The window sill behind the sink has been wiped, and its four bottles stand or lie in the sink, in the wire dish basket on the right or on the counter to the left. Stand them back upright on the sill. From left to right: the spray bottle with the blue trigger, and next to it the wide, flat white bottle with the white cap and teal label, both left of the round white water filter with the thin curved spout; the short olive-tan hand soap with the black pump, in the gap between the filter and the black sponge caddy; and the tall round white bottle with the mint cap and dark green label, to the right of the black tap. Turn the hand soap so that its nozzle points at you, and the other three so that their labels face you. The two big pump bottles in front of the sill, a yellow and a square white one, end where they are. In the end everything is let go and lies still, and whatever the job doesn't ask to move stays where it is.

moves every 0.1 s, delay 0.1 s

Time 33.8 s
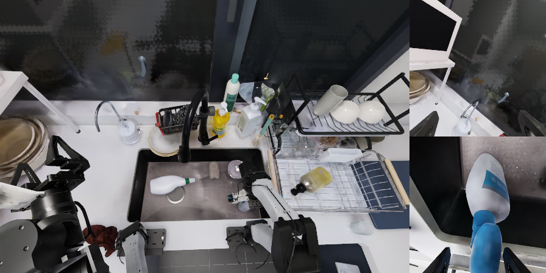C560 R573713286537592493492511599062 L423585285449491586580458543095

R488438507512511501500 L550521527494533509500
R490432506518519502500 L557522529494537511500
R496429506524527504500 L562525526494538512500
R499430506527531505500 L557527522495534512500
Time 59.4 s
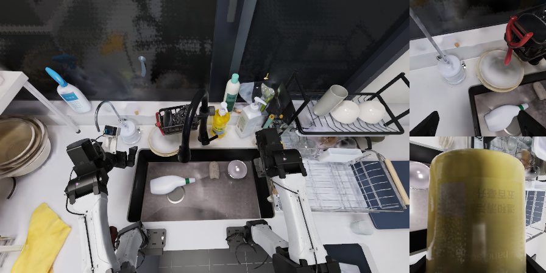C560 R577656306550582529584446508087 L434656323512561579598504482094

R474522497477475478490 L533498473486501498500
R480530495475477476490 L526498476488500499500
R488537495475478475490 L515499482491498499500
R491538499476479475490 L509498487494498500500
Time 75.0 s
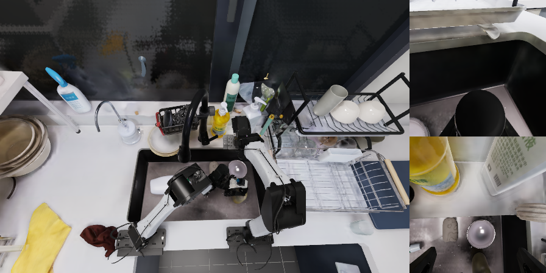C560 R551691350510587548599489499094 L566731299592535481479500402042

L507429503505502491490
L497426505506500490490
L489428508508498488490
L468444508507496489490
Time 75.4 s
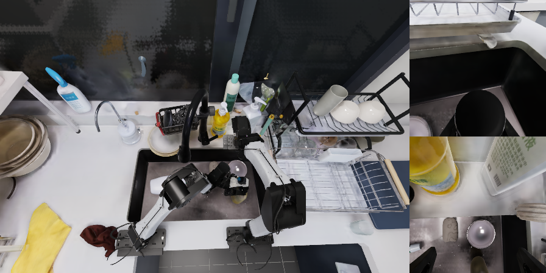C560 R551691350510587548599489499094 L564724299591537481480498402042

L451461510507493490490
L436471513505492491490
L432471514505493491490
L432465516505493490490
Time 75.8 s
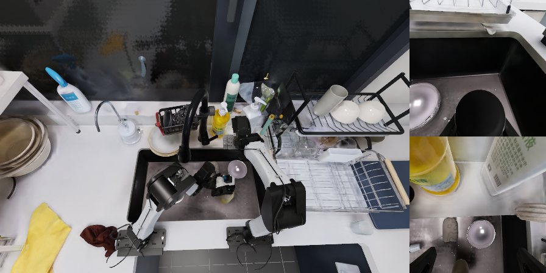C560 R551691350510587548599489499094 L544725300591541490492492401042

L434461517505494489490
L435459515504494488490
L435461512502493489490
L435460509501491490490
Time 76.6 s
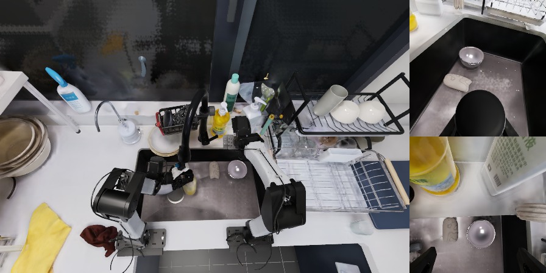C560 R551691350510587548599489499094 L494714314588540526533487406042

L446443512503483496490
L449440512502482498490
L452436514502480499490
L453431517502479501490
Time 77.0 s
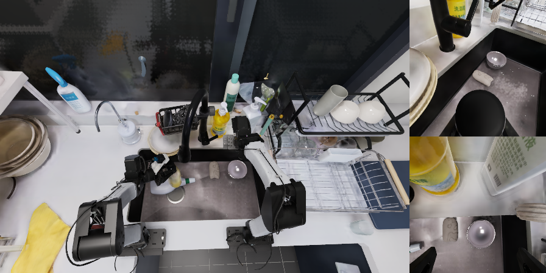C560 R551691350510587548599489499094 L473700320577541548556490418042

L453429518502477503490
L454427521502476504490
L454426524503475505490
L455427530503475505490
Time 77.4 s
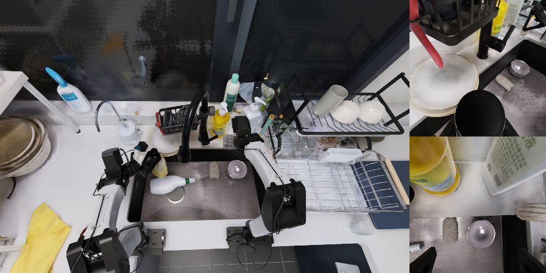C560 R551691350510587548599489499094 L457681327560544567576496435042

L455427537504474505490
L461425546508475505490
L465425553511476505490
L470423561515476504490
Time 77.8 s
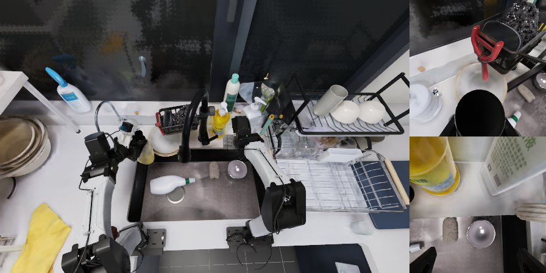C560 R551691350510587548599489499095 L443664339537549579590501457042

L474417567519477504490
L479415573522477502490
L481412578525478501490
L486416576527479499490
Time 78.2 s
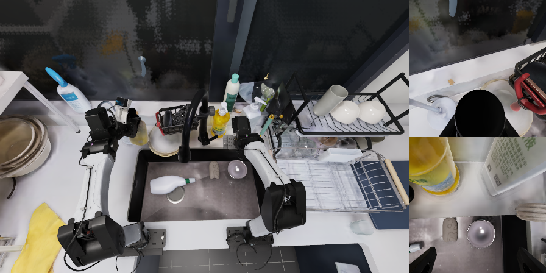C560 R551691350510587548599489499095 L436653359519549585597505476042

L490420571527481498490
L493432558524484497490
L495442548521487497490
L496450533519490497490
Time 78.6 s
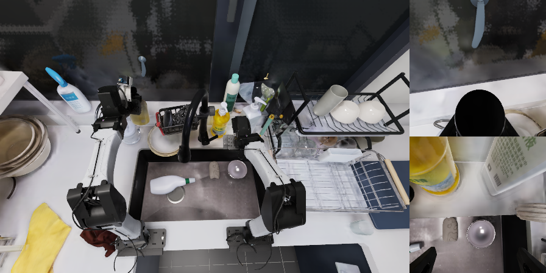C560 R551691350510587548599489499095 L434648381505544590599506492042

L497454524517493498490
L498449514517495499490
L498442510519497500490
L499438506520498500490
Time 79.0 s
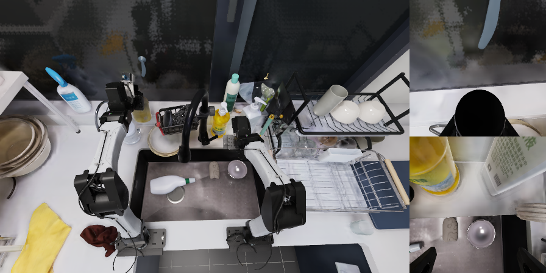C560 R551691350510587548599489499095 L433653387500546589600504498042

L500438505520499501490
L501438505519499501490
L501439505519499501490
L501439505519500501490
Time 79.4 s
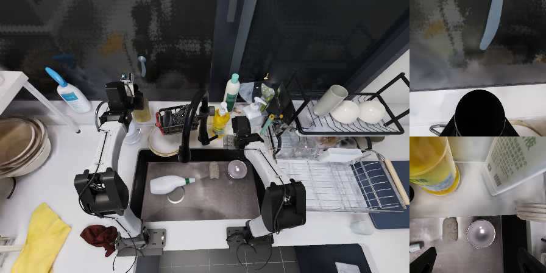C560 R551691350510587548599489499095 L433652387500546589600504499042

L501440504519500501490
L501441504519500501490
L501441504519499501490
L501441504519499501490
L501441504519499501490
L501441504519500501490
L502441504519500500490
L501442504519500501490
L501443504518500501490
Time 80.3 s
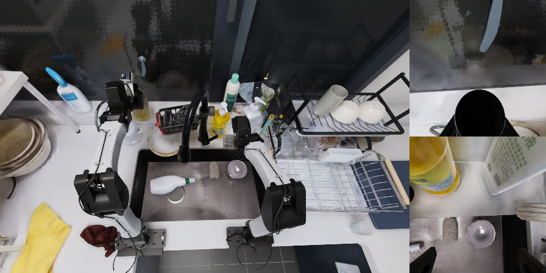C560 R551691350510587548599489499095 L433651387499545589600503499042

L501443504518500501490
L501443504518500501490
L501446504518500501490
L501448503517500501490
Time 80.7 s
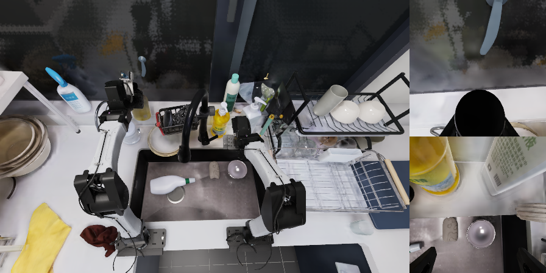C560 R551691350510587548599489499095 L433650388499544590600503499042

L501448503517500501490
L501448503517500501490
L500448503517500501490
L501448503517500501490
L501450503517500501490
L501451503516500501490
L501452502516500501490
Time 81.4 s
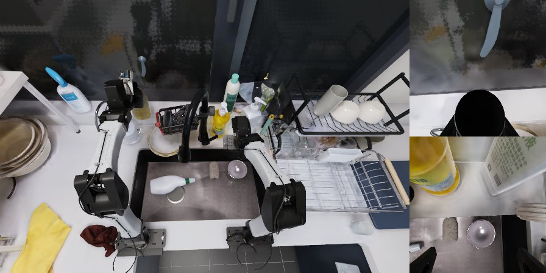C560 R551691350510587548599489499095 L433649388499543590600503499042

L501453502516500501490
L501453502515500501490
L501454502515500501490
L501454501515500501490
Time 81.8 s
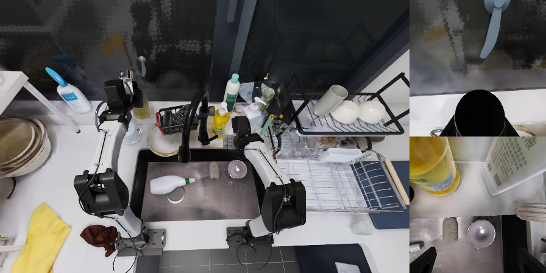C560 R551691350510587548599489499095 L433649388499543591600504499042

L501455501515500501490
L501455501515500501490
L502453509517498500490
L504451517519496499490
L505449529522494498490
L504451540523492497490
L501461543522492497490
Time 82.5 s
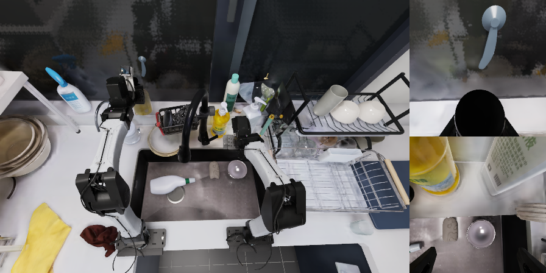C560 R551691350510587548599489499095 L434644392497537593600503502042

L498468539521491497490
L495476530519493497490
L494479524518494498490
L495486516516496499490
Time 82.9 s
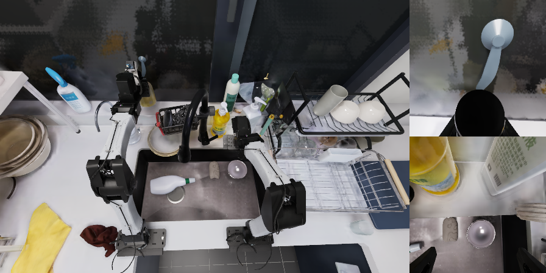C560 R551691350510587548599489499095 L435646403493531595600500508042

L496494511514497499490
L497504507510498499490
L498514505505499500490
L498521504500500500490
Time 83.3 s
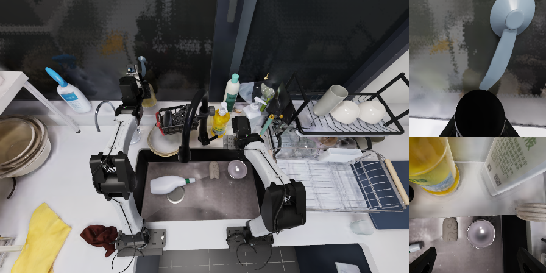C560 R551691350510587548599489499095 L434652405491529595599499510042

L498526503497500500490
L498529500494500500490
L498535497491500500490
L498532497492500500490
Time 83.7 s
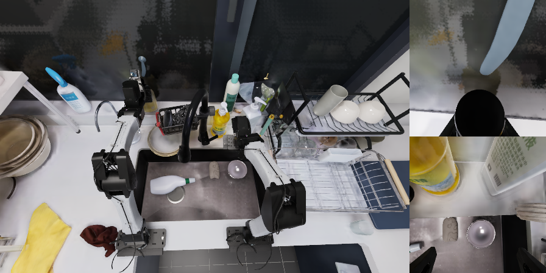C560 R551691350510587548599489499095 L434659405491534594599499510042

L498532497492500500490
L498531497492500500490
L499531497492500500490
L499532497492500500490
L499532497492500500490
L498532497492500500490
L498532497492500500490
L499532497492500500490
L499531497492500500490
L499531497492500500490
L499531497492500500490
L499531497492500500490
L498532497492500500490
L499531497492500500490
L500531497492501500490
L500531497492501500490
L500531497492500500490
L500531497492500500490
L499531497492500500490
L499531497492500500490
L500531497492500500490
L500531497492500500490
L499530497492500500490
L499530497492500500490
L499522498495500500534
L500514500497500500534
L500514500497500500530
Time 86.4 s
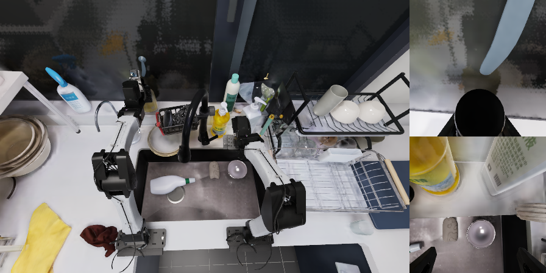C560 R551691350510587548599489499095 L434660405491534594599499510059

L500512500
R492501498500495500500 L500507492
R483503496501490501500 L501504484
R471508491501481500500 L502498469
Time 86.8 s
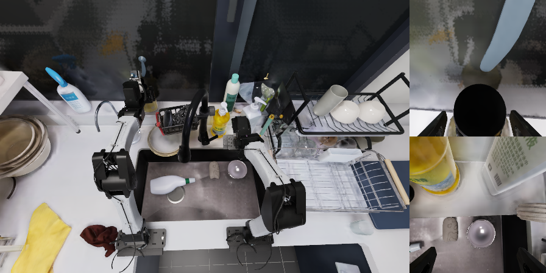C560 R551692349510587548599489500095 L434662405491536593599499510075

R459511488502473500500 L504481457
R447514485503464500500 L501470450499504497500
R440518483504459500500 L498463451498508495500
R437527481503456500500 L500471445496511495500
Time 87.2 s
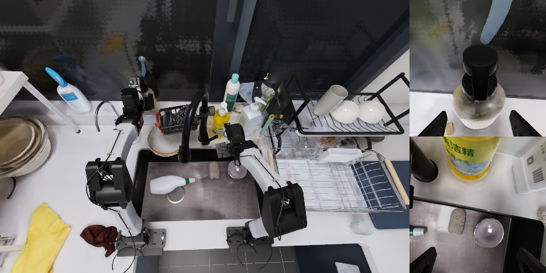C560 R540698343498588547596489525095 L435660393492538592600499509075

R436534480502455500500 L499489436492513496500
R438538481501455501500 L507510424489514499500
R439544481501455502500 L513519418488516500500
R441548479500455503500 L518525415489516501500
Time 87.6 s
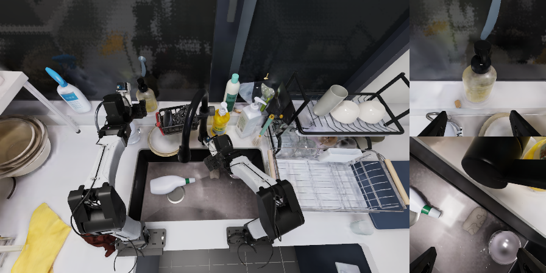C560 R522709335479589541576489564095 L434654374502542591600496500075

R441548477500454504500 L519524416491516502500
R438545481502454506500 L521524423492515502500
R436543483503454508500 L522524429493515502500
R437543483504455509500 L520520442495513502500
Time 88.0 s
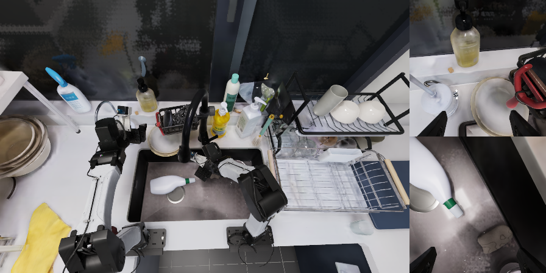C560 R506726327463590524542493590095 L439660348512549586599497487075

R436542485505455510500 L518516451497511502500
R438538487506459511500 L514509465498508501500
R442537485506462511500 L511505474499506501500
R453533487505470509500 L506505485499504500500
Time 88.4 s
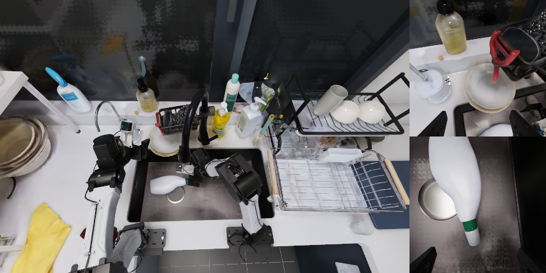C560 R490742321451587507503493600095 L443662335518550584598500479075

R462531490504478508500 L504508490498503499500
R473523495502487505500 L503509493497502499500
R481518498501493504500 L503508493497502499500
R487510498500496503500 L503507494497501499500
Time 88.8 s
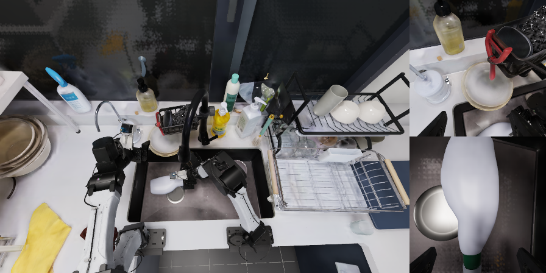C560 R480751319447584501484489598095 L444662333519550584597501477075

R491506497499497502500 L503507494
R493505496499497501500 L502506494
R494505495498497501500 L502506495
R495506494498497501500 L502506495
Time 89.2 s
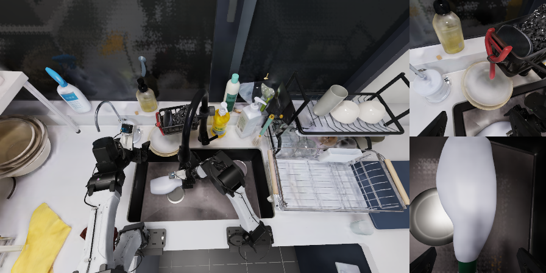C560 R479751320445584502483487598095 L444662333520550584597501477075

R496506493498498501500 L502506495
R496507493497498501500 L502506495
R496507493497498500500 L502506495
R497507492497498500500 L502506495
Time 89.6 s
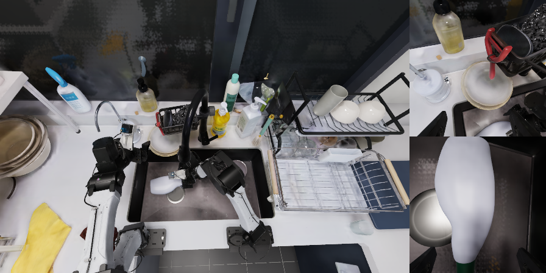C560 R478751321445583502483486597095 L444662333520551584597501477075

R497507492497498500500 L502505495
R497507492497498500500 L502504496
R497507492497498500500 L502501497
R497507492497498500500 L501500498
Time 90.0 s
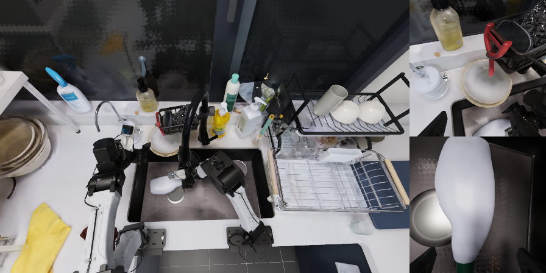C560 R478751321445583502483486597095 L444663332520552583597500477075

R497507493497498500500
R498505495
R499501499
hold
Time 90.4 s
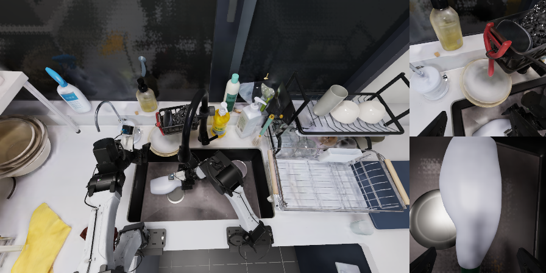C560 R478753319445584500481488597095 L444663332520552583597499477075

hold
hold
hold
hold
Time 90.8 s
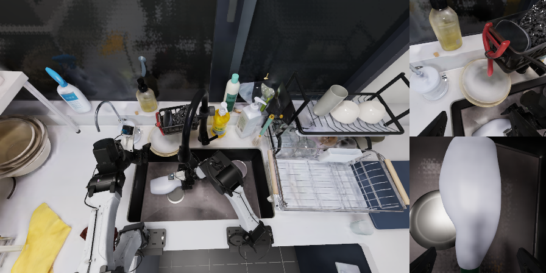C560 R477753319445583500481488597095 L445663332521552583597499476075

hold
R501501499
hold
hold
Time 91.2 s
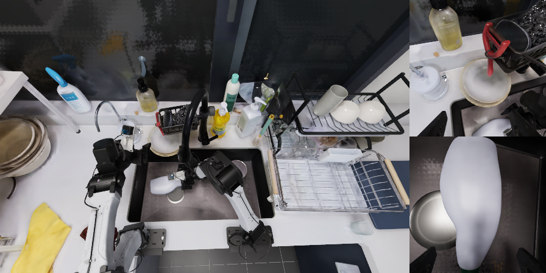C560 R477753319445583499481488597095 L445663332521552583597499476075

hold
R499506499501500500500
R496510498503501500500
R491515499505501501500
R486518501507501502500
R483520505506502502500
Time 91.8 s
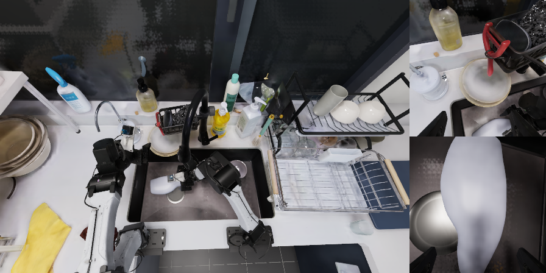C560 R475757317444583499479487597095 L445663332521552583597499476075

R481519510506503501500
R482514513505503501500
R485510512505503501500
R492508508503504501500
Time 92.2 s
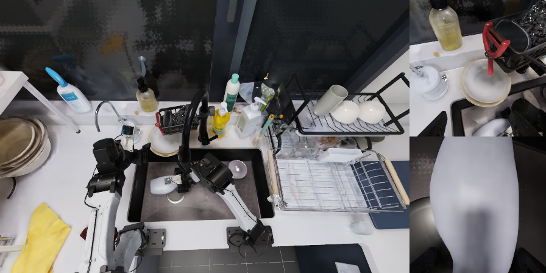C560 R471763318444583501479485597095 L445663332521552583597499476075

R497507505502504500500
R499505504502503499500
R498501505503503500500
R497499505503502500500
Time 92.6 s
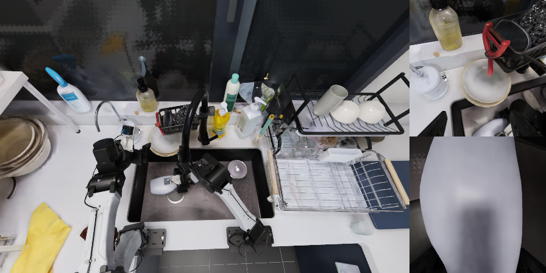C560 R470765318444583501480485597095 L445663332521552583597499476075

R498499505503502500500
R498500504502502500500
R498500504502502500500
R498500504502502500500
R499500504502502500500
R499500504502502500500
R499500503
